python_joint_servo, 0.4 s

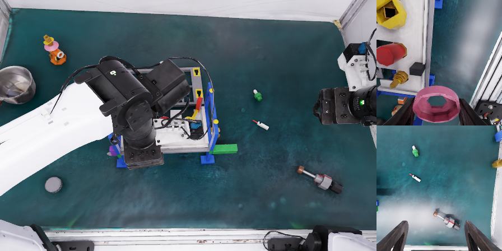R joints -3 71 75 -71 -1 -5, 271 -318 226, 40 0 -92, 0 -100 0, 76. L joints -49 94 85 -76 0 34, 204 77 168, 7 -6 -100, -99 -14 -6, 52. Camera -14 21 724, 44 -5 -90, -2 -100 5
right.servo_j([-0.053, 1.244, 1.313, -1.231, -0.022, -0.095])
right.gripper.move(0.076)
left.servo_j([-0.848, 1.633, 1.479, -1.335, -0.008, 0.586])
left.gripper.move(0.052)

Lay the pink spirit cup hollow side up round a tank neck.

left.servo_j([-0.691, 1.809, 1.707, -1.447, -0.003, 0.812])
left.gripper.move(0.011)
